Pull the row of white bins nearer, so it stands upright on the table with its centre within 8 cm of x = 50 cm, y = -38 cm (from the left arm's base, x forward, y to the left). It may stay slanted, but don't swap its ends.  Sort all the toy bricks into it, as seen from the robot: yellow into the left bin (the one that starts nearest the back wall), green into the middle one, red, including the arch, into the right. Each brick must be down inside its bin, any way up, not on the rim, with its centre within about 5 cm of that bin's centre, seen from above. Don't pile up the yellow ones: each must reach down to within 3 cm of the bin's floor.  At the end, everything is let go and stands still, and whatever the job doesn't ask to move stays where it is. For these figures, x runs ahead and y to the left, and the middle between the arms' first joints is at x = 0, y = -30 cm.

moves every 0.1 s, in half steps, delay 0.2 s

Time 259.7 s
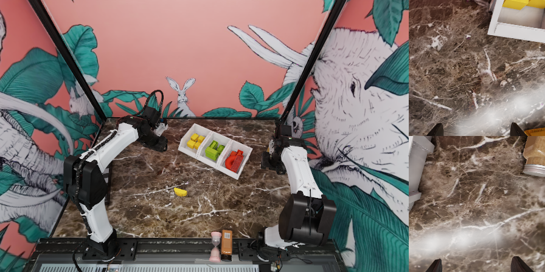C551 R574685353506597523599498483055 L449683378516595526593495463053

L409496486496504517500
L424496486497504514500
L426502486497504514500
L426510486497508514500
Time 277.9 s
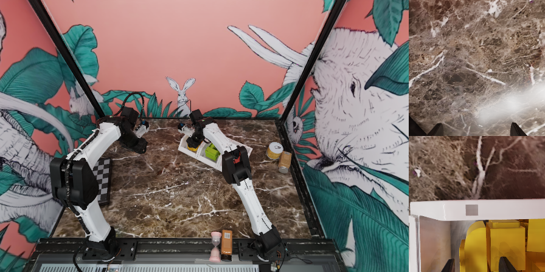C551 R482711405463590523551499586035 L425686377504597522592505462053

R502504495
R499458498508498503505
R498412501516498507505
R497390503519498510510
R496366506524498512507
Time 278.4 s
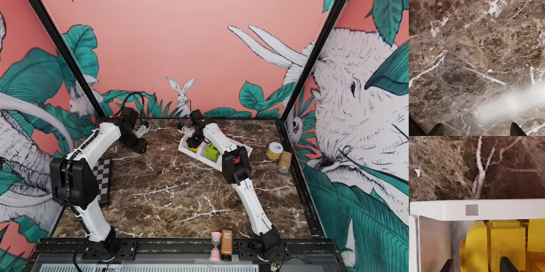C551 R482712405464590522551499586038 L425686377504597522592505462053

R523356493523498508500
R550360481519500505500
R576392469511504500500
R588422466507506495500
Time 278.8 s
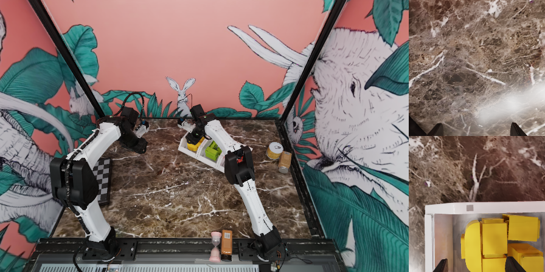C551 R483699405461587528551495586046 L425686377504597522592505462053

R587450464503506490500
R562470472503502490500
R561472470503502490514
R572470464502504489514
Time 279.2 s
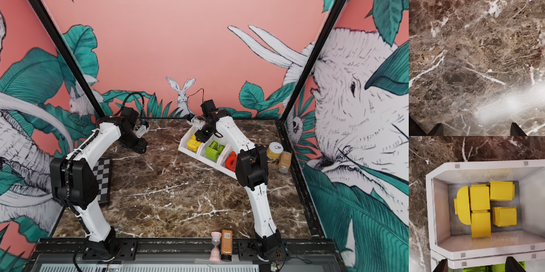C551 R496689400464588530555494583046 L425686377504597522592505462053

R587466458501506487508
R572458470506506487500
R573460467506506487500
R575468460502506484500
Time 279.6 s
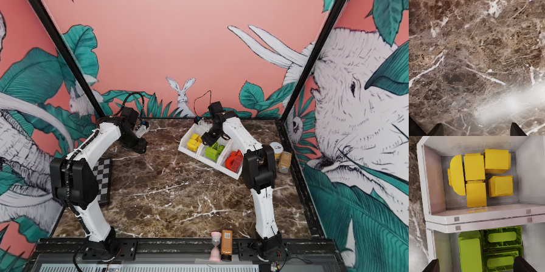C551 R506689396469591528558494582059 L425686377504597522592505462053

R586474452498506484500
R574472463501506485500
R577472462501506485500
R580476456501506485500
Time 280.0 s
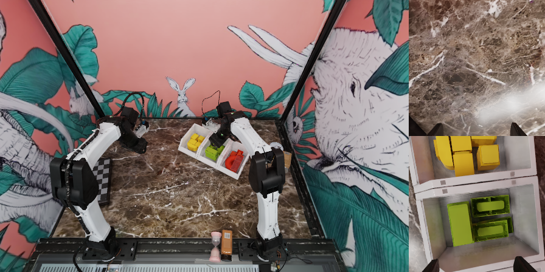C551 R517687392475592529561492579059 L425686377504597522592505462053

R589478446498506484500
R573478457499506485500
R574476459501506485500
R575480456500504483500
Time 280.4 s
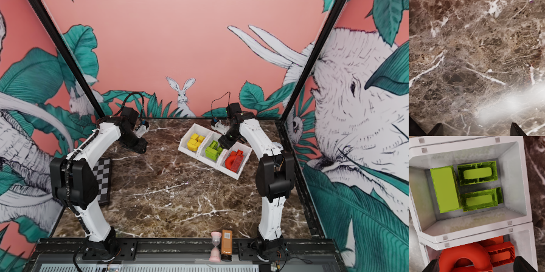C551 R529686388482594528565490576060 L425686377504597522592505462053

R589484446497506482500
R573482457499504485500
R573482455501504485500
R570486454501502485500
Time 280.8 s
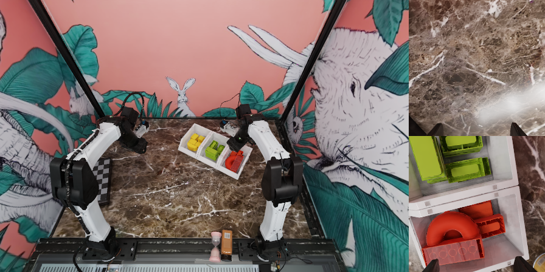C551 R540685383488595528568487572060 L425686377504597522592505462053

R574488452499502485500
R570486458501504485500
R547486467500500489500
R533498468498498490500
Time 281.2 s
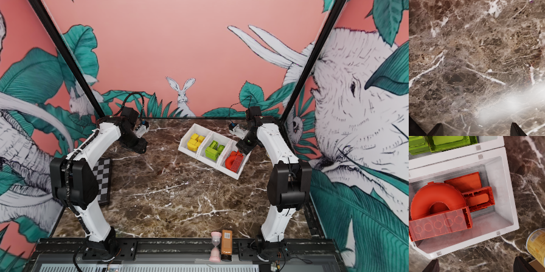C551 R551684379494596527570484570060 L425686377504597522592505462053

R527504470496496491500
R527508470496498491500
R527504475499498492500
R522500479500498494500
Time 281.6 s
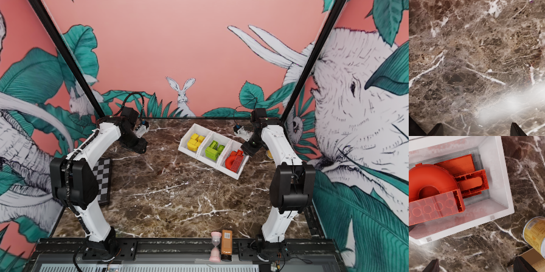C551 R556685377497597525570484569060 L425686377504597522592505462053

R521498481502498493500
R520496484502498493500
R519498482502498493500
R517496483502498495500
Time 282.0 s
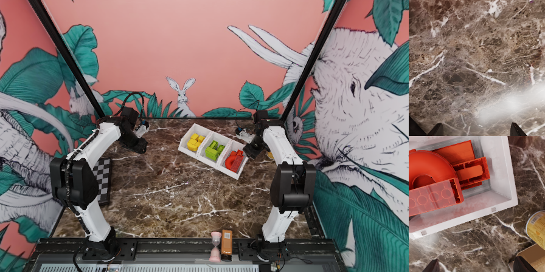C551 R559688375498597523571485569060 L425686377504597522592505462053

R513494484502498495500
R509488486502498495500
R506486489505496496500
R506486489505496496500
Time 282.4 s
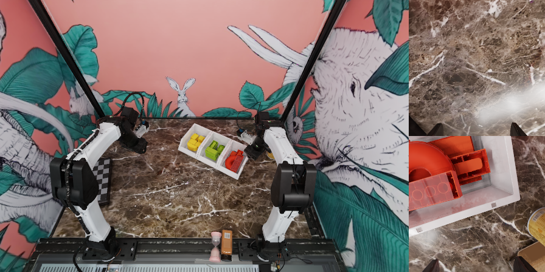C551 R560689374499598522571485569060 L425686377504597522592505462053

R506486489505498496500
R506486487503498497500
R506486487
R505486485
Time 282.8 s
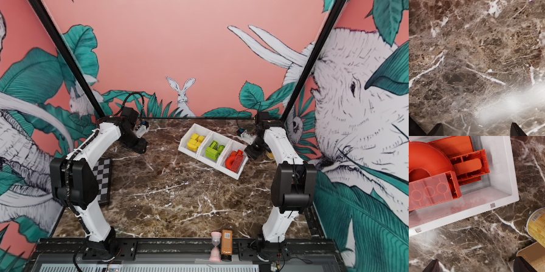C551 R560689375499597522570485569060 L425686377504597522592505462053

R505486485
R506486487
R506486487
R506486487
R505486485
R505486485
R506488487
R506492487
R506496487
R504496488
R504496488
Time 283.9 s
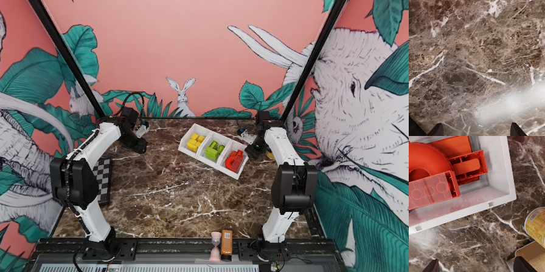C551 R561688374499597523570484569060 L425686377504597522592505462053

R504494488
R504494488
R504494488
R504494488
R504494488
R504496488
R503496492
R502500495
R500502496
R500502496
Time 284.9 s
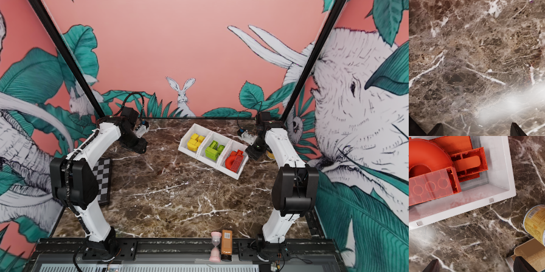C551 R561687373500597524570483570060 L425686377504597522592505462053

R500502496
hold
hold
hold
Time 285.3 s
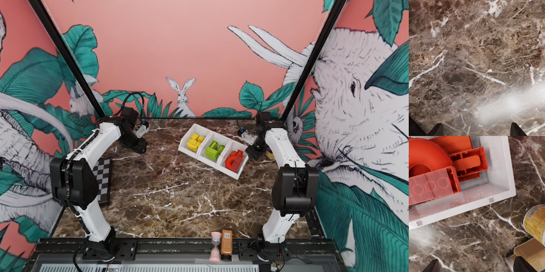C551 R561687373500597524570483570060 L425686377504597522592505462053

hold
hold
hold
hold
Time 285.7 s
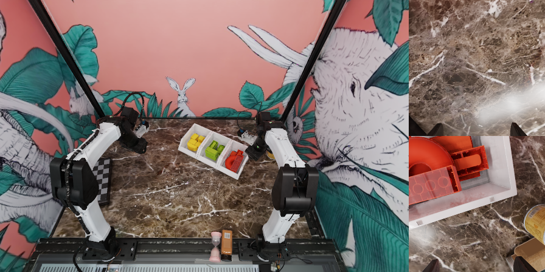C551 R561687373500597524570483570060 L425686377504597522592505462053

hold
hold
hold
hold
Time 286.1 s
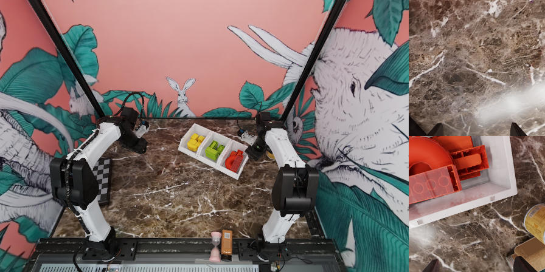C551 R561687373500597524570483570060 L425686377504597522592505462053

done
